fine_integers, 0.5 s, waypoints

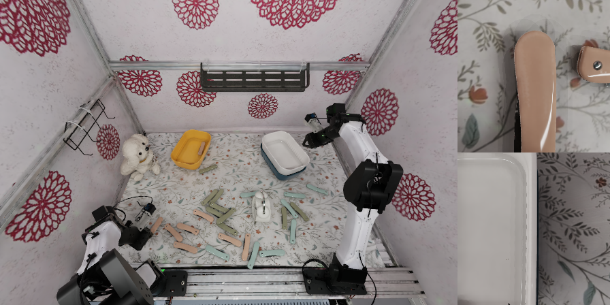R 523 -317 162, 42 23 -88, 37 -93 -7, 35. L 159 377 31, 27 -18 -94, -47 -88 4, 21. Camera -58 64 792, 64 -1 -77, -1 -100 1
52256,-31695,16201,-28551,-5231,-6952,3453,15872,37741,3128,29030,-7098,4727,2070

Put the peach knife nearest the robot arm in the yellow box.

42727,-26626,26798,-27425,-5040,-11041,3504,25565,34965,10806,30305,-5565,6415,36
